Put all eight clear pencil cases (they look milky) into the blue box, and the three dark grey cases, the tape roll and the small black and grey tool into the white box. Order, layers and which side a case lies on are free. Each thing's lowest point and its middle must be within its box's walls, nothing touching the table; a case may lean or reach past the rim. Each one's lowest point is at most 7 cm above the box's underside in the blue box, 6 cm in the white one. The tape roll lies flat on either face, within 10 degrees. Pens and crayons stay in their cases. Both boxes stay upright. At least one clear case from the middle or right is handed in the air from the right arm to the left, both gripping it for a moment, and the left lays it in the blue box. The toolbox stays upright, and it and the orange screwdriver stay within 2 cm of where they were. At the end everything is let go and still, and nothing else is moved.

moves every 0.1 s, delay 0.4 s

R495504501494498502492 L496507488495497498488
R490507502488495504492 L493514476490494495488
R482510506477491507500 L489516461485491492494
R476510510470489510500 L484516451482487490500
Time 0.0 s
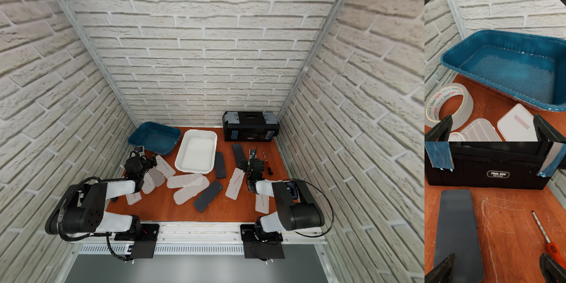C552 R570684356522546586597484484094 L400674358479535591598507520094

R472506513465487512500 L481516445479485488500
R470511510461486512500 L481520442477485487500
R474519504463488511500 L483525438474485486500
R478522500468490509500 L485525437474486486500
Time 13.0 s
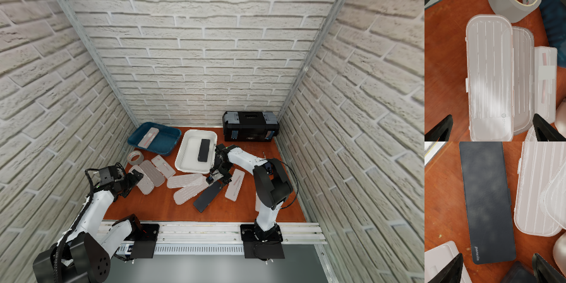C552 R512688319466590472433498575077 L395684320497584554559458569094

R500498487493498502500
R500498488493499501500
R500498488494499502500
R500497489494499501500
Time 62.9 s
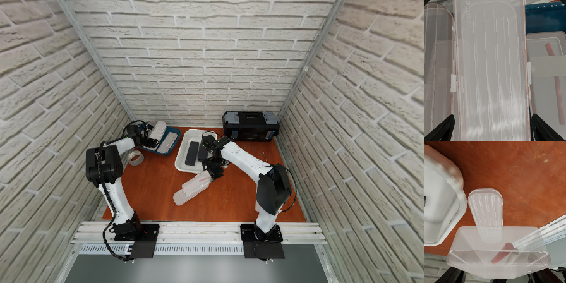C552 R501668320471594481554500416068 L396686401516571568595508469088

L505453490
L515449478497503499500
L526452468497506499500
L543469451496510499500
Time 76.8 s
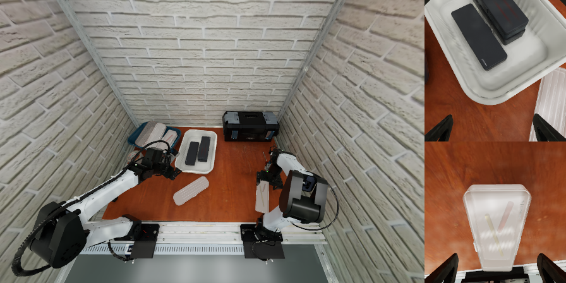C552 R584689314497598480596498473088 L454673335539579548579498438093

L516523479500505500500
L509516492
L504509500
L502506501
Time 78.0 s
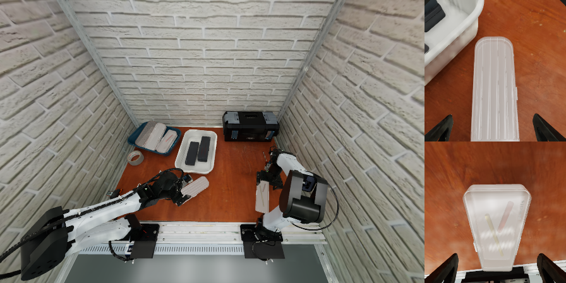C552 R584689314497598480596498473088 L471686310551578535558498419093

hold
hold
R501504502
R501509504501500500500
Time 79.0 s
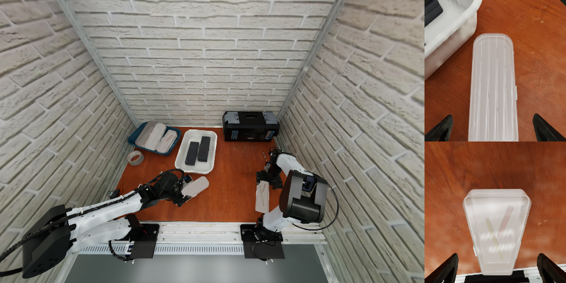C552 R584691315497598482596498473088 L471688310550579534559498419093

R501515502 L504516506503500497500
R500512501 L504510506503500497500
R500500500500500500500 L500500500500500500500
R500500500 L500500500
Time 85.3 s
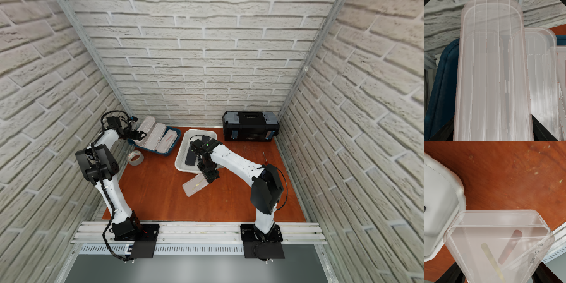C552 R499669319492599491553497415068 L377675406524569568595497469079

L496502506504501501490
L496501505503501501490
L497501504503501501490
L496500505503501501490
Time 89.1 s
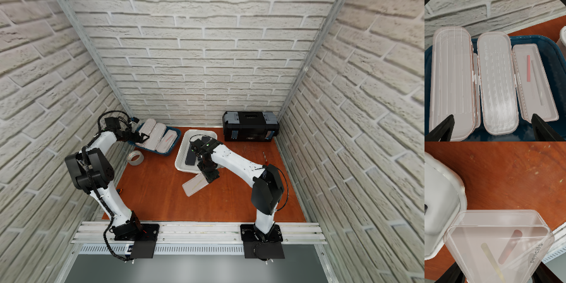C552 R499669319491599492553498415068 L392664391534567566591495459092

L563490437503511499500
L563493436501510499500
L561495435500509499500
L559498434499507500500
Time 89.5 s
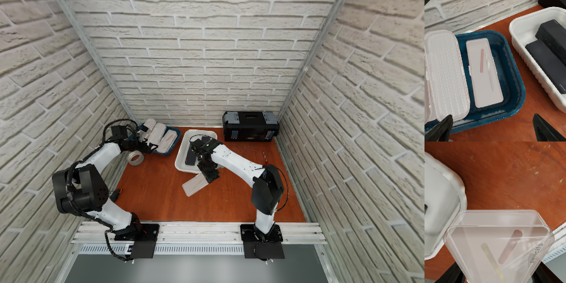C552 R499669319491599492553498415068 L414661371543565562584496446093

L555500435499505500500
L553502436498504501500
L550503438498503501500
L548503440498502501500
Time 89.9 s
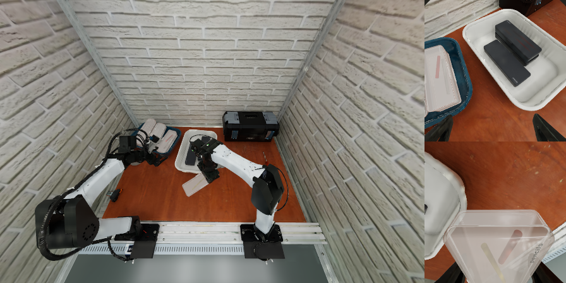C552 R499669319491599492553498415068 L436658351553563557575497433093

L546503442499501500500
L545503445499500500500
L536509456499498501500
L527513469499496501500
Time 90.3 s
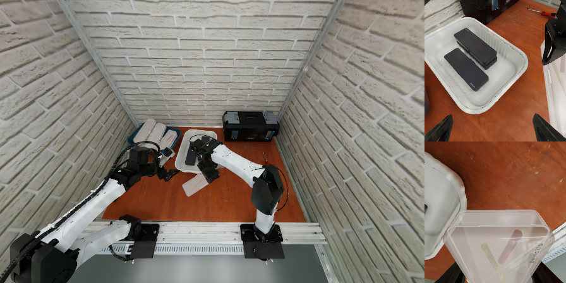C552 R499669319491599492553498415068 L459655330563560550563498422093

L511515487500493501500
L501514499500492501500
L495509505501492500500
L494506505502494500500
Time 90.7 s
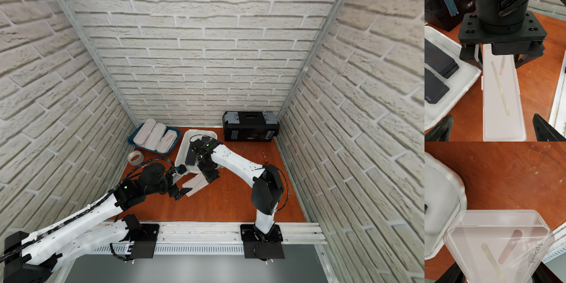C552 R499669319491599492553498415068 L479654309570560539550497414093

L494505505502495500500
L494504504501495500500
L495504503501496501500
L495504502501496501500
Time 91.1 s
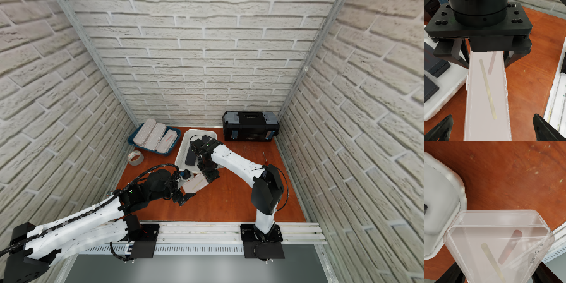C552 R499669319491599492553498415068 L481657306569561539552496415093

L495504502501496501500
L496502502501497500500
L498499501
L500498500
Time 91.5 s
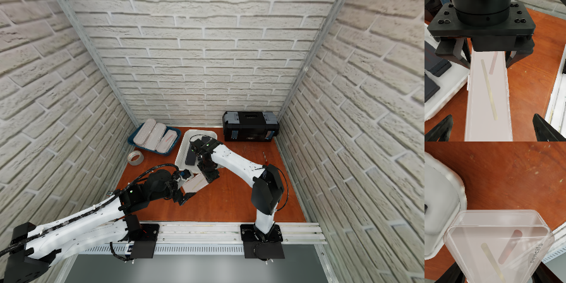C552 R499669319491599492553498415068 L481657306568561540553497415093

hold
hold
hold
hold
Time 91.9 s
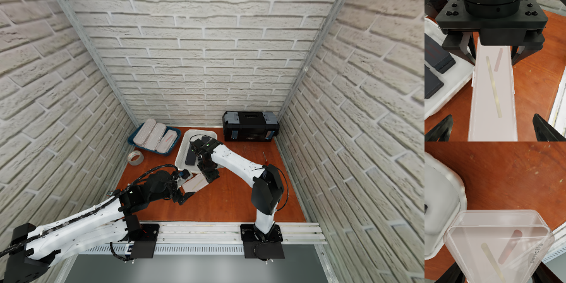C552 R499669319491599492553498415068 L480658307566561543556498417093

L503503501500501499500
L506505502501501498500
L509513505500501497500
L511520508
L512524509
L514523508
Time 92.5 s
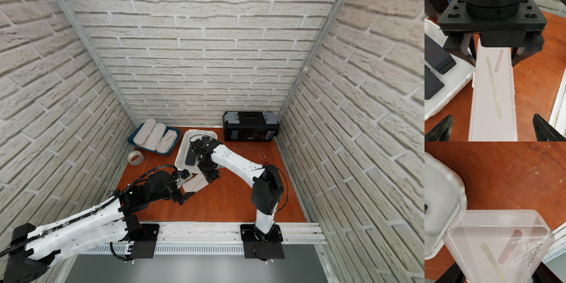C552 R499669319491599492553498415068 L480659307567560544556498417093

L512516506500502498500
L509511504
L507501503500502498460
L506496502500502498460
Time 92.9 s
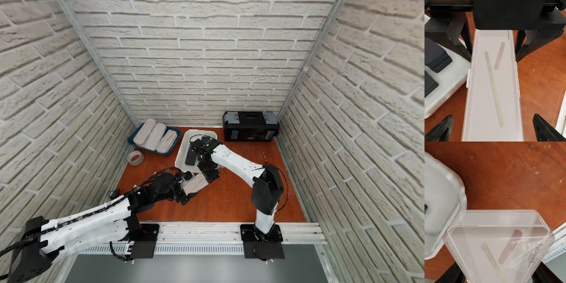C552 R499669319491599492553498415068 L482667309566561543556498417093

L505496501500502499470
L505496501499502499477
L505497501499502499477
L505496501499502499477
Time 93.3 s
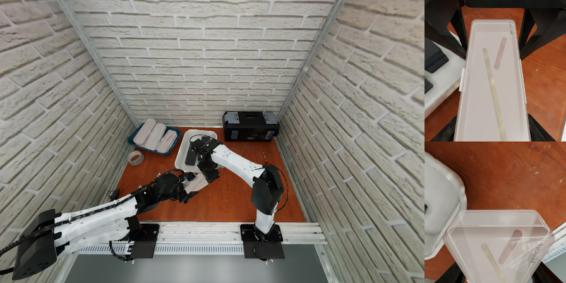C552 R499669319491599492553498415068 L484670310566561543556498417072

L505496501
L505496501
L504496501
R498500500 L503497501
R497500500 L502497500
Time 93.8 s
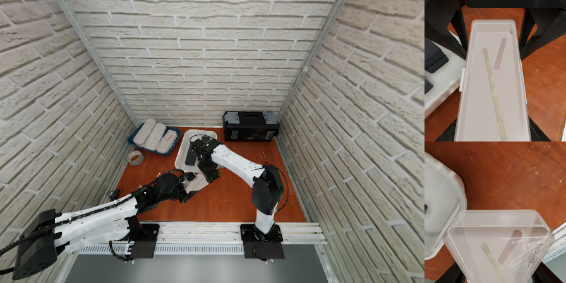C552 R500669319491599492553498415068 L484670310567561543556498417068

R497500500 L502497500
R497500500 L502497500
R497500500 L502497500
R497500500 L502497500
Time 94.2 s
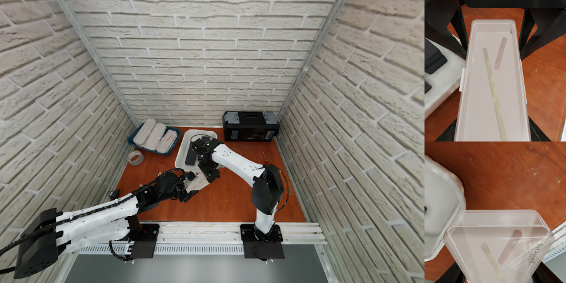C552 R500669319491599491553497415068 L484670310567561542555497417068

R497500499 L502497500
R498501499500499500526 L502499500
R498503499500499500526 L502500500
R499501500500500500521 L501499500
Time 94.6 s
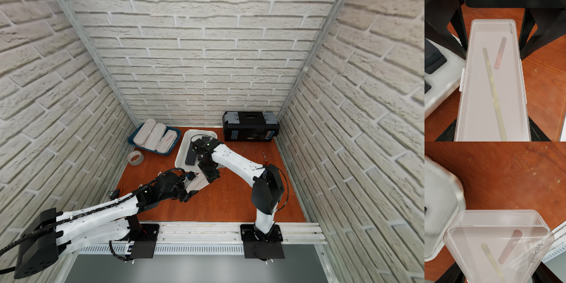C552 R500669319491599491552497415068 L484670310567562542555497417068

R505500503 L499499502
R516497508499502499500 L491501498502498501490
R525494512 L483504494501497502490
R539487522499501499500 L470508485501498503490
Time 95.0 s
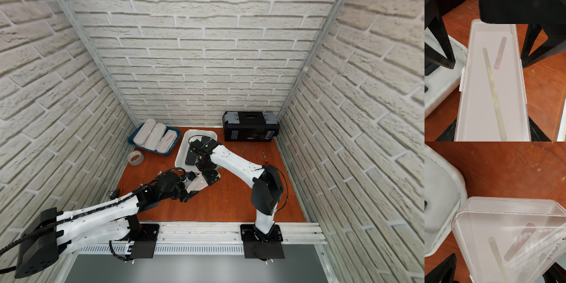C552 R498669318490599493555499416093 L485670310568561540553495416068

R552481529500500499500 L457516477499499505490
R558480530504493498500 L448521480498501506490
R558481528509486497500 L445523486498503506490
R552486520514474495500 L444519512499503506490
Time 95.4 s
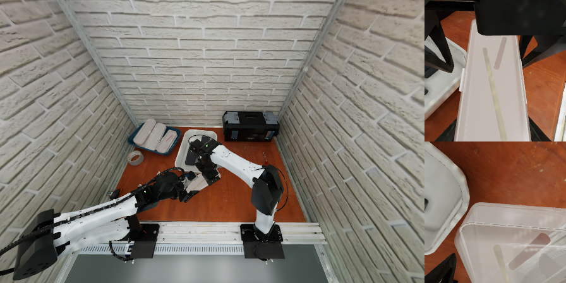C552 R499669319490599492556499417093 L485667309570559540553495415068

R547492514517467493500 L445516531499504506490
R544497511519462491500 L446513548499502506490
R542498513520460491500 L451507555500502505490
R542498516522459492500 L458499561502497503490
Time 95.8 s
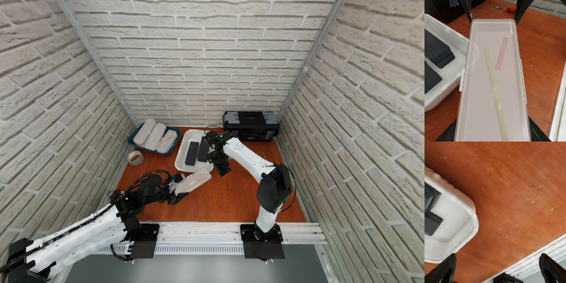C552 R514665329490600497560504420093 L471665307571555543554495416068

R542497517522459492500 L460497565502491503490
R539497517523458493500 L463495569502485503490
R536496517523458493500 L461495573501480503490
R535496517524457493500 L459496574500477503490
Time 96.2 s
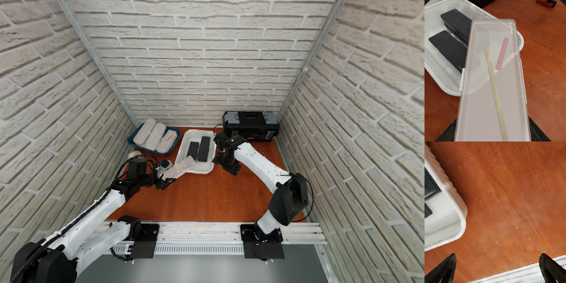C552 R525664330495599511586510450093 L450668327564561548563494423068

R533495516524457494500 L455498576499473504490
R530495515522459494500 L453499575498472504490
R527495514521462495500 L452500574497471504490
R519497512516471496500 L454503570497472503490
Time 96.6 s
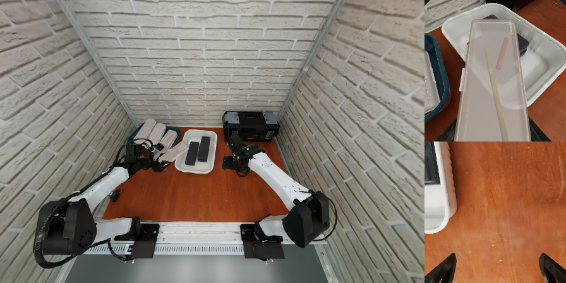C552 R537665331493596527599511490093 L439666351556561556573495432068

R514498509511479498500 L456506565498474503490
R506497507507487500500 L466522546498479503490
R503497505505493501500 L475536530498484503490
R503498504503497502500 L484551511497490503490
